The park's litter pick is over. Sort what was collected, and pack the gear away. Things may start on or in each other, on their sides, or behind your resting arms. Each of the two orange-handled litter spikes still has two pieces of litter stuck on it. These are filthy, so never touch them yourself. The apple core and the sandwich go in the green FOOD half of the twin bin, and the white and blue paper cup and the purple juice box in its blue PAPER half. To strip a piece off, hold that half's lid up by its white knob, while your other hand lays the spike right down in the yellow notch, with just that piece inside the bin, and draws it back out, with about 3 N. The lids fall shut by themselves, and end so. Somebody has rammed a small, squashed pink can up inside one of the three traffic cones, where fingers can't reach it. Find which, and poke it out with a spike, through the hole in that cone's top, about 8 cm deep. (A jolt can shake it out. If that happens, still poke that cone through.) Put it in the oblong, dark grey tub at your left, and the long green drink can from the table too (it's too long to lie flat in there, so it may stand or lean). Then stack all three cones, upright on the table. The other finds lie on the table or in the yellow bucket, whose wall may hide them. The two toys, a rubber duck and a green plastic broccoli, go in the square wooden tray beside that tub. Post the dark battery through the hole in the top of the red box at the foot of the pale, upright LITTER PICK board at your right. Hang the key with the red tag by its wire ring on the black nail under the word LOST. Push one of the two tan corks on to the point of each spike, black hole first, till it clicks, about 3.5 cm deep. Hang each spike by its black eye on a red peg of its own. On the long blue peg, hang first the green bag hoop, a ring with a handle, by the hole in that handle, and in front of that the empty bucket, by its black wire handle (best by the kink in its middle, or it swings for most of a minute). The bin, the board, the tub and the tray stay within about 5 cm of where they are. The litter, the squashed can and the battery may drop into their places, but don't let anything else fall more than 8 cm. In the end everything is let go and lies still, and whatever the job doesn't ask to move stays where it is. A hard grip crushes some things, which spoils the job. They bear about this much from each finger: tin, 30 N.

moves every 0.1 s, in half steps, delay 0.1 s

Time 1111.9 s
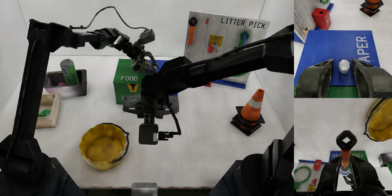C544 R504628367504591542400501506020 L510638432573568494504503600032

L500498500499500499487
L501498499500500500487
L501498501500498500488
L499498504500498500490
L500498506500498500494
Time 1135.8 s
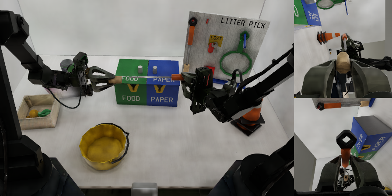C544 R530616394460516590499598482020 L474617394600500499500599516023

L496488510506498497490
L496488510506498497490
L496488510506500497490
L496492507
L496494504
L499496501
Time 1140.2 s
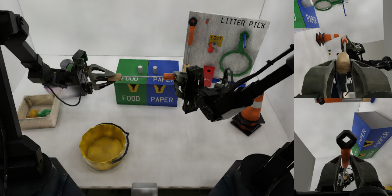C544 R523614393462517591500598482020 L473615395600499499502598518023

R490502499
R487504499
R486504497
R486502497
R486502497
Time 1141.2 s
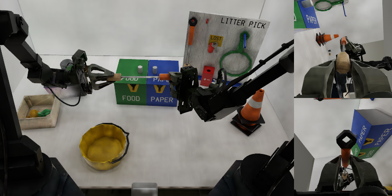C544 R519615394463517591501598482020 L473615395600498499502598518023

R486500497
R483500497
R480500497
R484500498
R484500498
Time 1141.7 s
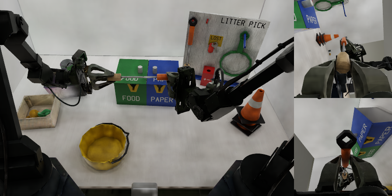C544 R517615394463517591501598482020 L473615395600498499502598518023

R484500498
R483498497
R482500498
R486500497
R486500497
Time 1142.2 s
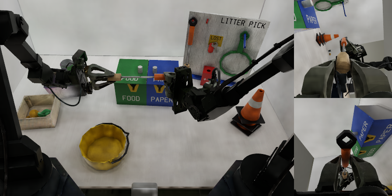C544 R515615394463518591501598482020 L473615395600498499502598518023

R486500497
R482500498
R483500500
R480498497
R479498498
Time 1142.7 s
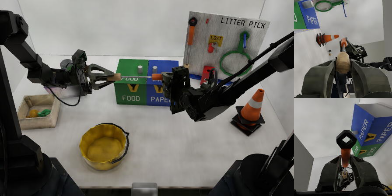C544 R514615394463518591501598481020 L473615395600499500501598518023

R477500497 L503500497
R473498496 L504500496
R476498493 L506500494
R477498491503494500490 L509500494
R477496491503494500490 L509500494
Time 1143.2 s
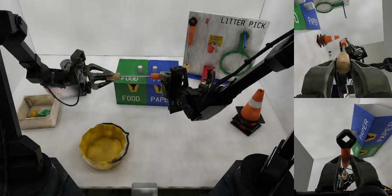C544 R513615395465518592500598481020 L472615396600499501501598518023

R477498491503492500490 L509500494
R477498491501492501490 L509500494
R477496491501492501490 L509500494
R477498489500492500490 L509500494
R479498490500492500490 L509502494
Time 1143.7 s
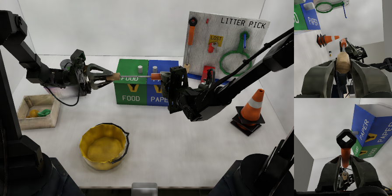C544 R513615395465517592500598482020 L472615396600499501501598518023

R477496491500492500490 L509500494
R487496490501492501490 L509500494
R496496490501492501490 L509498494
R506496489501492501490 L510500493500504500521
R513498487500492500490 L509500494500502500521
R510498490 L480500497500500500517
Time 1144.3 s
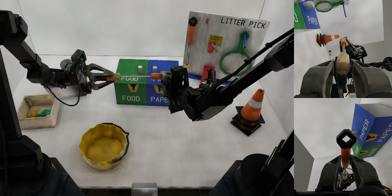C544 R513615394463516591501598483020 L473615395600499499501598518033

R514502494 L446500502
R513504499 L422498507
R510504496 L412500511
R511504497 L438502508
R511506497 L465504507
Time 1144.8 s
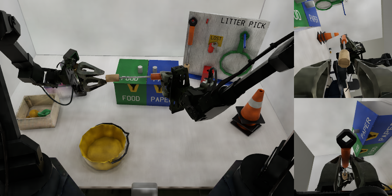C544 R513614394461516591501599483020 L464615394600499498501598519043

R531490512497504491490 L482504507
R549472524499504482490 L486504506
R563460536499504476490 L486504506
R546470527499502482490 L489502506
R544468527499502482490 L493502504
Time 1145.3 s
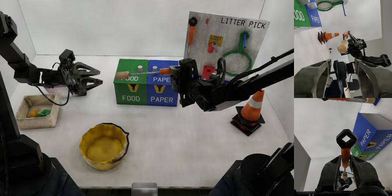C544 R522610397465522591511598481020 L462615394600499499501598519043

R544460533502500479490 L496502501
R555450541502502476490
R541460536502502482490
R538460536502500482490
R544460541500500477490
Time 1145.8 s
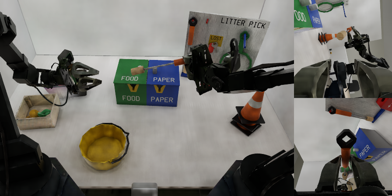C544 R532604403469528591525595479020 L461615395600499500501598519043

R558452550500502475490
R544462538502502482490
R541466541502502479490
R544464550503500475490
R551466554502502473490
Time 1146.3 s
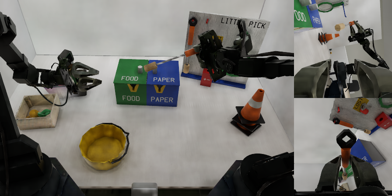C544 R542598410475534591541589478020 L461615395600499500501598519043

R555472561500504469490
R553480565499502465490
R546484558499502467490
R538486550500502475490
R525488540500504483490
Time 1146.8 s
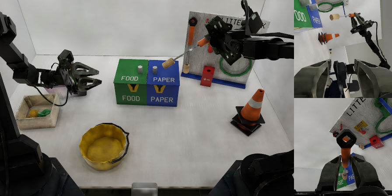C544 R553595420485539591561576477020 L461615395600499500501598519043

R520488534501504487490
R517490531501504490490
R515490530500504492490
R515492530500506492490
R515490530500506492490
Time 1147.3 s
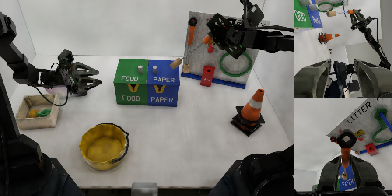C544 R558595426489542590569568477020 L461615395600499500501598518043

R517490531500506492490
R518490533503502492490
R513490524500506494490
R518492533503504492490
R513490527500508492490
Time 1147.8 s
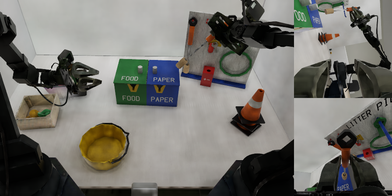C544 R561595430493542590575562477020 L461615395600499500501598518043

R521488535499508487490
R522494545499510482490
R518494541499510487490
R517506548496510482490
R503518548496512473490
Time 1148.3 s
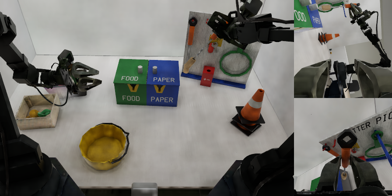C544 R566596436502543590584548475020 L461615395600499500501598518043

R486530545497514466490
R463538534499508462490
R452540525499502459490
R462522518502498473490
R466518514502498476490
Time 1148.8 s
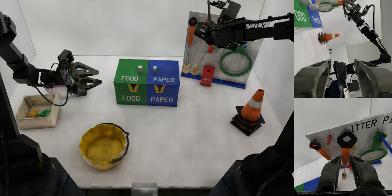C544 R562607442521544587592521467020 L461615395600499500501598518043

R469514514503498477490
R467516513503498477490
R463512511503496480490
R472502511503496489490
R482498515504496493490
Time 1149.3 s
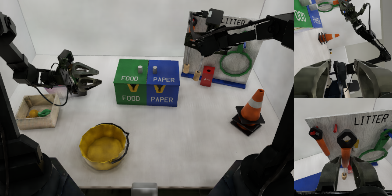C544 R559612443527541587594507467020 L461615395600499500501598518043

R487496521504496493490
R489494523506498494490
R487494521
R486492520503498497490
R486492520503498497490
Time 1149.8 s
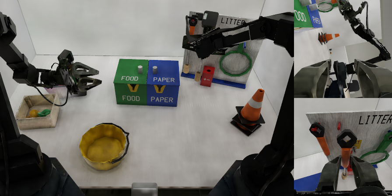C544 R558614445529539587595502468020 L461615395600499500501598518043

R487494518
R487494515504498499490
R487490513
R487486510
R486486508
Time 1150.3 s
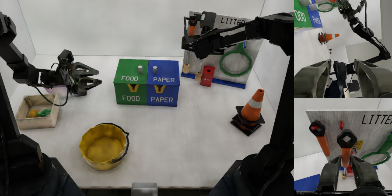C544 R558615447529539587595499468020 L461615395600499500501598518043

R486486508
R489490506
R493494504
R497496503
hold
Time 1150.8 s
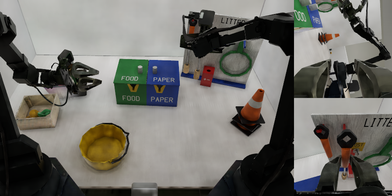C544 R557614448528537588595500469020 L461615395600499500501598518043

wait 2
R500500503
R501498507
R504498510
R506500511499500499490
R508500511
R511500511499500496490
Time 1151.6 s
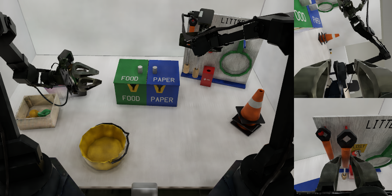C544 R556613450528537589595501470020 L461615395600499500501598518043

R511498509
R513500504
R511502503
R513500501
R514500506
R513500510
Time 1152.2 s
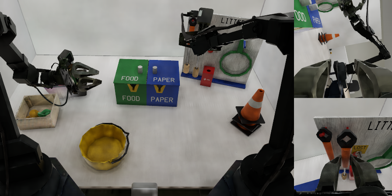C544 R556613451528537589596500470020 L461615395600499500501598519043

R513500513
R511502511
R511502511
R510504513
R510502513
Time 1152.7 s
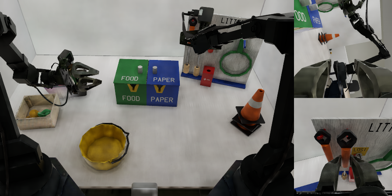C544 R557613453528537589595500470020 L461615395600499500501598519043

R510500510
R510500510
R510502510
R510504513
R508502511
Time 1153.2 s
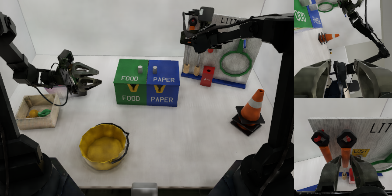C544 R558614455528537588595500470020 L461615395600499500501598519043

R510500510
R510502510
R510498513
R511500514
R508498509
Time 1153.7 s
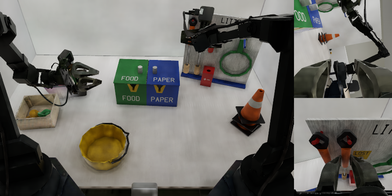C544 R558614458528537589595499470020 L461615395600499500501598519043

R507500504
R507500501
R508500500
R507498501
R507500501
R506498500
hold
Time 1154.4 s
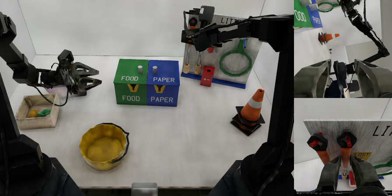C544 R559614458528537589595499470020 L461615395600499500501598518043

hold
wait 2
R503500500 L472498508500490500500
R503506500 L442500515499480499500
R501508499 L424500519497474500500
R501510499499500501514 L418500519499472499500
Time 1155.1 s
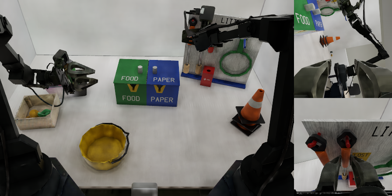C544 R559614459528537589595499470020 L456615397600499506500598519043

R501506499499502501514 L419500518500474500500
R503508497499502501512 L424500516500476500500
R490506470 L450500510500484500500
R476506442 L476500504500492500500
R467502421 L496500501
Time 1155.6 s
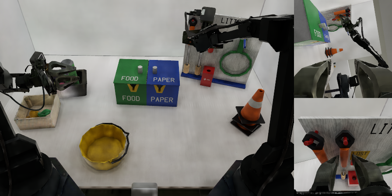C544 R560616456529538588595499469033 L441615400597499523497598518043

R466492440
R462500442496488504500
R461508435491480508500
R464510440491480508500
R449516440489476511500
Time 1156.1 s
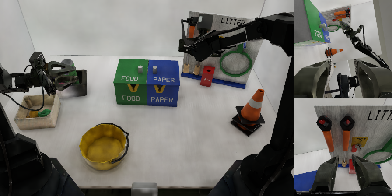C544 R553617443521542588597501476033 L441615400597499523497598518043

R445524436484472513500
R451522445486476511500
R449524443484474513500
R447528437482472513500
R454524445483476511500
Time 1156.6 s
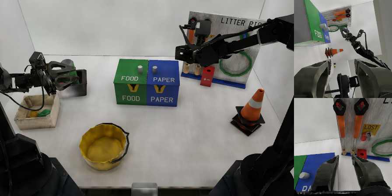C544 R545620433503550586599507492033 L441615400597499523497598518043

R451526439482478513500
R447530435479476515500
R451526442482480513500
R451530439479480515500
R447532435476480518500
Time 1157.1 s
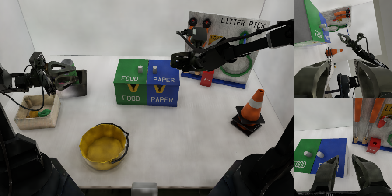C544 R535624423484560578598517507033 L441615400597499523497598518043

R454528442479482515500
R452528437477482514500
R450530432473482515500
R454528439476484515500
R452528437476484515500
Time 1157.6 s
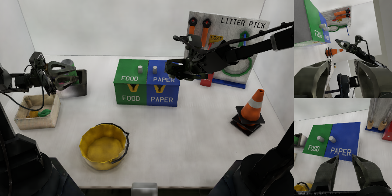C544 R525629411465570563593532515033 L441615400597499523497598518043

R448530433472482517500
R458528440474486514500
R457530439474484511500
R452538432470478510500
R458534440475480505500
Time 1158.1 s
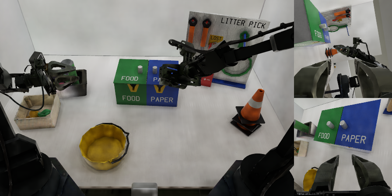C544 R517632402453574549588543520033 L441615400597499523497598518043

R458536437473478504500
R451534436472476505500
R457526447476480504500
R455528446475478503500
R451530439472474503500
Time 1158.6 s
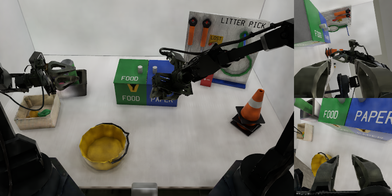C544 R509637391444578527583550525033 L441615400597499523497598518043

R461524452479480501500
R458524449476478501500
R454528442473474501500
R462522450479478501500
R464520452479480498500
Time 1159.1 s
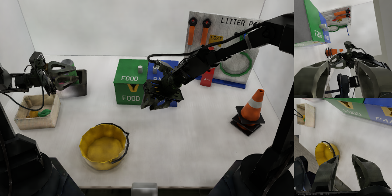C544 R501641382441580504577556530033 L441615400597499523497598518043

R464520454479480498500
R464520452479478498500
R476516464484486498500
R479514470486488500500
R480512472487488499500
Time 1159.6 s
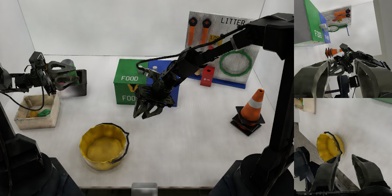C544 R495644375442580487574559533033 L441615400597499523497598518043

R479512470487488499500
R480510472490490499500
R485510476492492500500
R486508477492492500500
R486508480492492500500
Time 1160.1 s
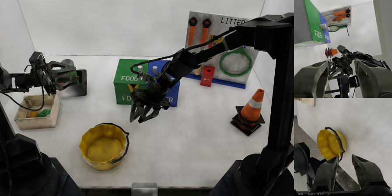C544 R492645372444580479572560534033 L441615400597499523497598518043

R486508480492494500500
R487508479492494500500
R489506480493496499500
R492506483494496500500
R494504486
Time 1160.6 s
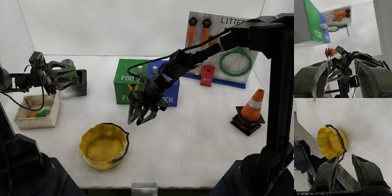C544 R491646371445579474572561535033 L441615400597499523497598518043

R496504487
R496502490
R496502490
R494502491
R496502493
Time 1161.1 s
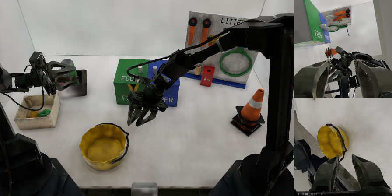C544 R491646370445579473571561534033 L441615400597499523497598518043

hold
hold
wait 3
R487520493500502500500
R476540487
R473544484
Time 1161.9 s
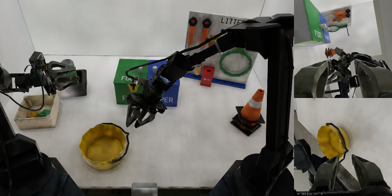C544 R489648369445579472571562534033 L441615400597499523497598518043

R477538486
R482530493
R480528494
R487518499
R493506501
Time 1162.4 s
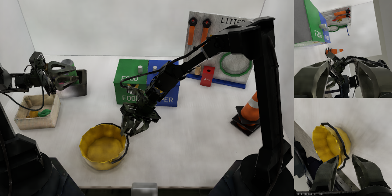C544 R484656366445579472571562533033 L441615400597499523497598518043

R493492501
R490484499
R490468496
R490452499
R486438500
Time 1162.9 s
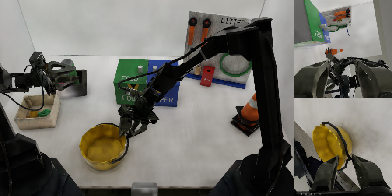C544 R483655364446579471572561533033 L441615400597499523497598518043

R484434501
R479434498
R479438496
R476442496
R476444496
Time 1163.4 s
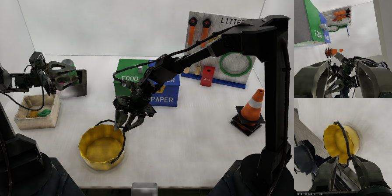C544 R479644363446579471572561533033 L441615400597499523497598518043

R484460498
R490472501
R496482507
R497484508
R499482507504504501467
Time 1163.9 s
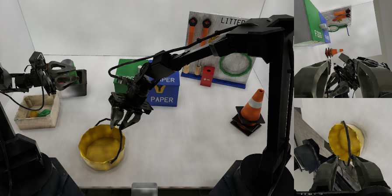C544 R478640362446579471572561533033 L441615400597499523497598518043

R499484507504504501467
R497488506503502500481
R499496501500500500494
R499496501501500501494
R499496501501500501495
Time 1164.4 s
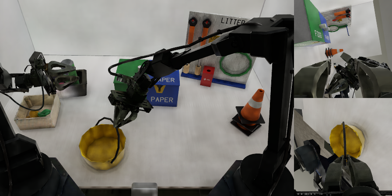C544 R478639363446579472572561534006 L441615400597499523497598518043

R500496503
hold
hold
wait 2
R490494496507500484495
R483490491513500470495
